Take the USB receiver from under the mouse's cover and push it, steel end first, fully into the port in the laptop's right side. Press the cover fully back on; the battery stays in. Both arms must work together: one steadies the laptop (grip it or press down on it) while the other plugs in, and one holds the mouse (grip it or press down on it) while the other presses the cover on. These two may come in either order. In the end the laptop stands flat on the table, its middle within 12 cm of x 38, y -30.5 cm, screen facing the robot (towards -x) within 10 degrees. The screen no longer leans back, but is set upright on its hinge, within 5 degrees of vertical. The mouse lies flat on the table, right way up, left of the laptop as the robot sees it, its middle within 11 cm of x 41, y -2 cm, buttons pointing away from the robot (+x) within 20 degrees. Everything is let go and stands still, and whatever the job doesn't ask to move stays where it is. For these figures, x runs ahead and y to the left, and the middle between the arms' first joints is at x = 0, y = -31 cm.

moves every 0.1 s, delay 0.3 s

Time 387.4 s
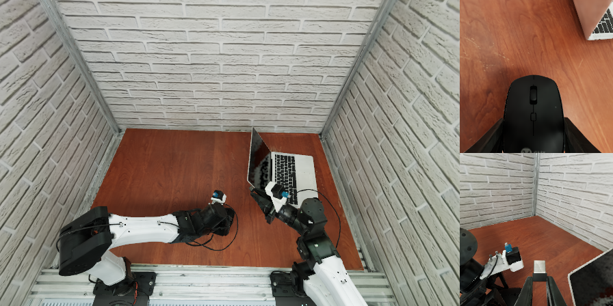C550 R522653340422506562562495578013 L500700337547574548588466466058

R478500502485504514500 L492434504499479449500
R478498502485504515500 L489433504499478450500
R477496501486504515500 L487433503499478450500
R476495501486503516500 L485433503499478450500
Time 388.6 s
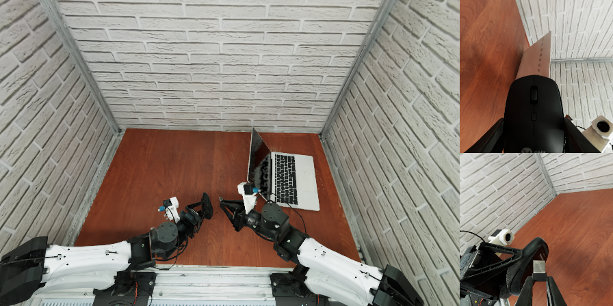C550 R498664336417515554554549568013 L483671336556517581515402510058

R499487502502502505500 L500476497503500488500
R499488502502501505500 L501478497503501489500
R499488502502501504500 L501478497503501490500
R499490502502501504500 L501481497503502491500
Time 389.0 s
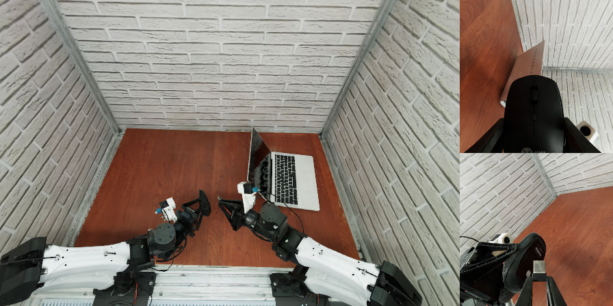C550 R497663336417514555553553566013 L482668337553513584506401511058

R499493501 L501486498502501494500
R499495501 L501493498501501497500
R500498500 L502498499
hold
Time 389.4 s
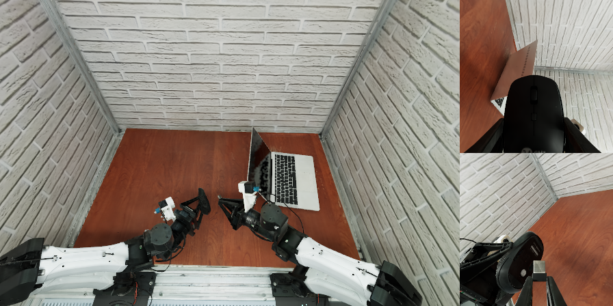C550 R497661336418511556552554566013 L482664337553507584499400509058

hold
hold
R494500498
R489499496
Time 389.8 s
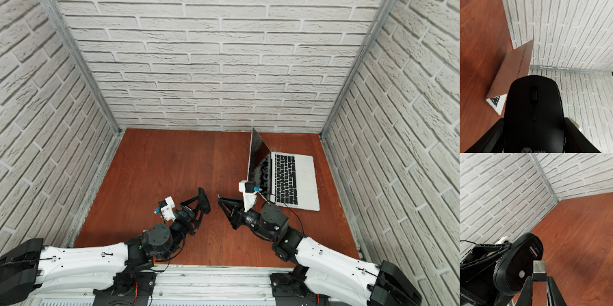C550 R497660337418509556551554567013 L482663336554506584497400508058

R484498494500499499500
R484494495
R487490497
R489490498
R491490500
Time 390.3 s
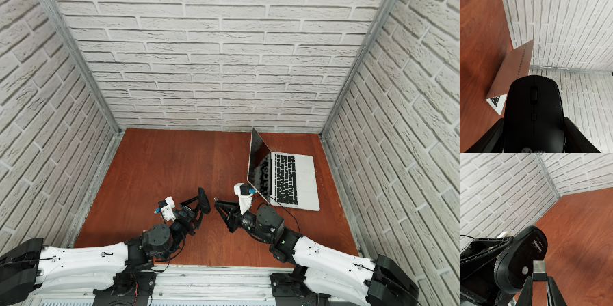C550 R493662334417512554551554567013 L482663336554506584497400508058

R492490500
R491490498
R490489496
R488489495501498502500 L501498499
